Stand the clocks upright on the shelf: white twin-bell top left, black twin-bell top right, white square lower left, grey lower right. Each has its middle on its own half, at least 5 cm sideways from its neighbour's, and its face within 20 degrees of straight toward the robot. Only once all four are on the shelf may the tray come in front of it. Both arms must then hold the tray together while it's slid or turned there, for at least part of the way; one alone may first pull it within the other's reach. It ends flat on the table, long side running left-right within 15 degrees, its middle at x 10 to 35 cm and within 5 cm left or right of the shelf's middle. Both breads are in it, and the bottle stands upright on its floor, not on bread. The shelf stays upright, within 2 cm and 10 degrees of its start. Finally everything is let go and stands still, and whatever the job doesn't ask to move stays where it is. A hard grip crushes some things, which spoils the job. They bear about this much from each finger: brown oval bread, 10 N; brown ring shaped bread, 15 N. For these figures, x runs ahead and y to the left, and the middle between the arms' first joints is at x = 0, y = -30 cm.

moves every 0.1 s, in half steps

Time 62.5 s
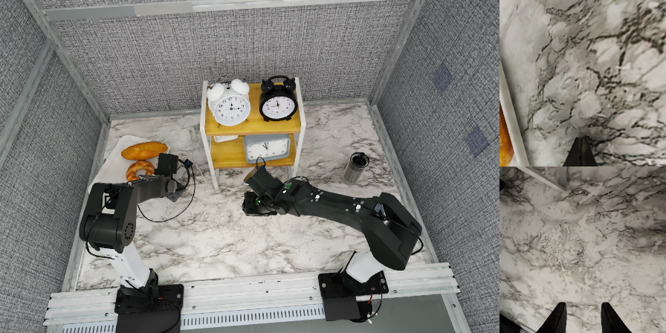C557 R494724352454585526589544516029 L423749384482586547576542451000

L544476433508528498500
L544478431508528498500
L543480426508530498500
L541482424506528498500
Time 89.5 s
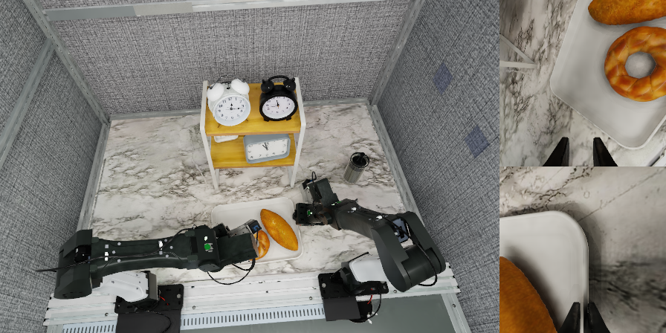C557 R534747354455585529589543511007 L480717327505580559550550429021

L376466536519460477500
L382472531518460475500
L388476527518458473500
L407482520516462475500
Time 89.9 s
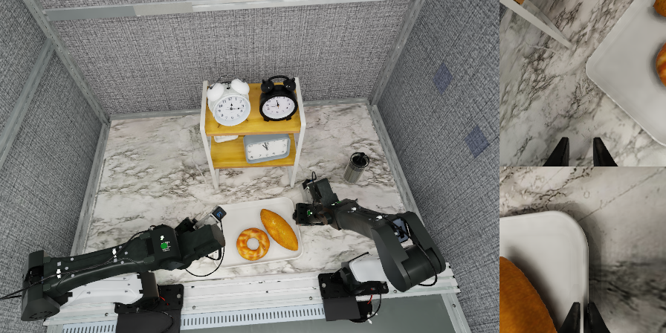C557 R534747354455585529589543511007 L461711332505574568570546445021

L419486515514464475500
L439492512509470481500
L451494509507474484500
L472500506504484492500
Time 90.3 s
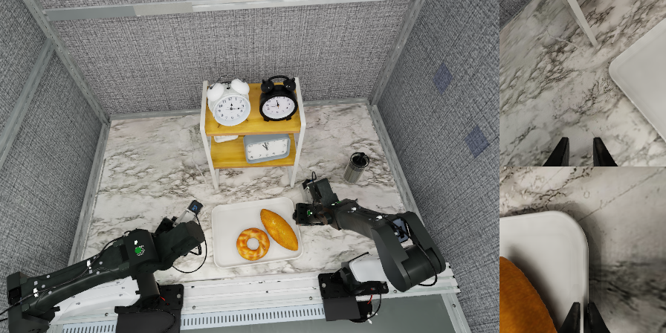C557 R534747354455585529589543511007 L450708334503568573584538461021

L484504503502490496500
L492506502500494500500
L494504504500494500500
L494504504
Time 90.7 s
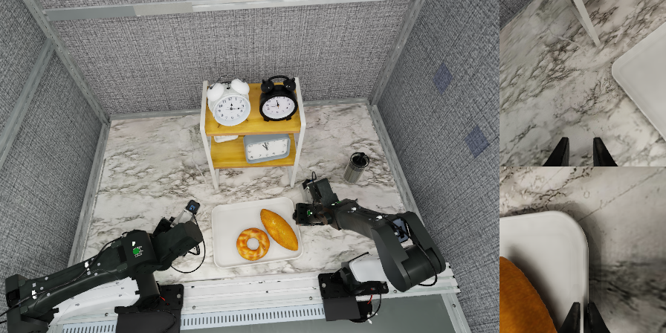C557 R534747354455585529589543511007 L449708334503568574584538462021

L494504504
R500502498500500500514 L496504502
R500502498500500500514
R500500498500500500512
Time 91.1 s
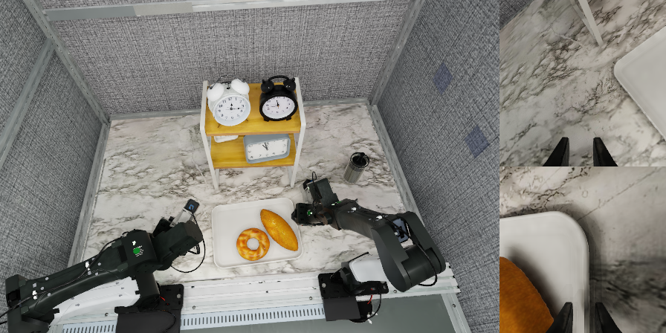C557 R534747354456585529590543510019 L448708334502568574585537464021

hold
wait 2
R505508488494498498500
R510514475488496495500
R516500467486496493500
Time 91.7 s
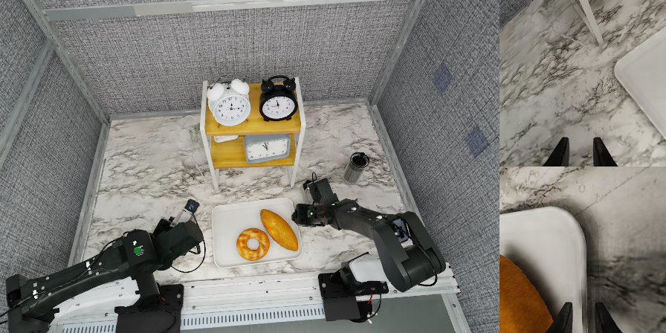C557 R535748353457586527590543509019 L448708334501568574585538464021

R520484463488496495500
R522454475496496498500
R521436489504494502500
R521428511516496505500
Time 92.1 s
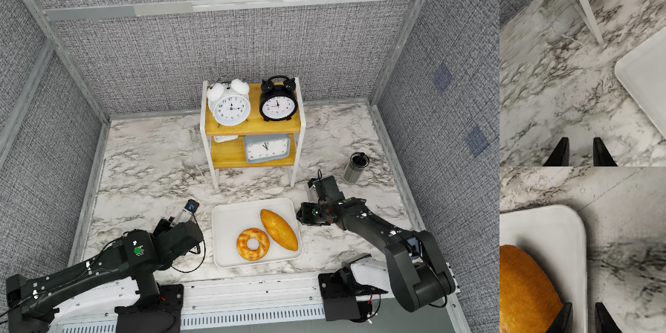C557 R538740352457585530590542510019 L448709334501568574585538464021

R524428530526498506500
R537450542532506502540
R547466553536510498540
R560478560540516494540
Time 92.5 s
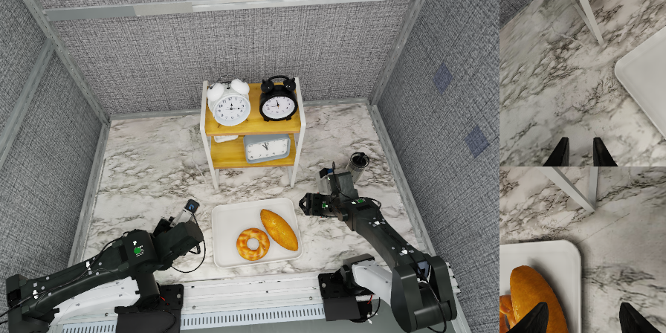C557 R544731359458578546590542511063 L448709334501568574585538464021

R572484563545520491534
R584478563547526485525
R592464570551528481509
R596458570554530475500
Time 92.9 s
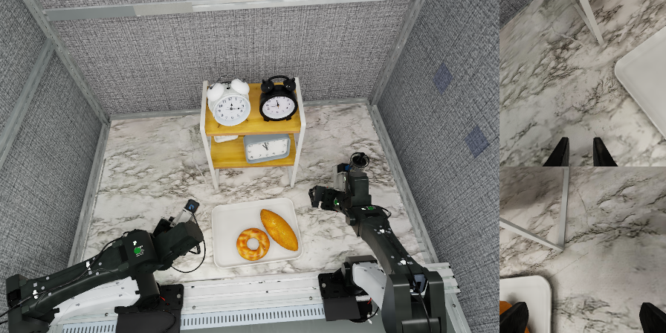C557 R558727368471569567593535504091 L448709334501568574585538464021

R600462564550530471500
R601470550544530465500
R602470540540530460500
R598460532541530458500
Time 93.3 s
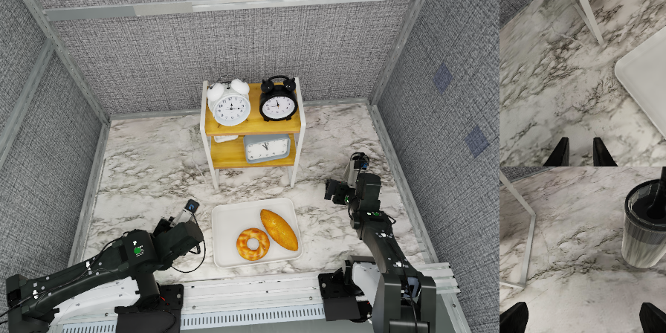C557 R573724375493558581598521494091 L448709334501568574585538464021

R597448526541528456500
R587450525537524460500
R577460527530522464500
R553496525516514475500
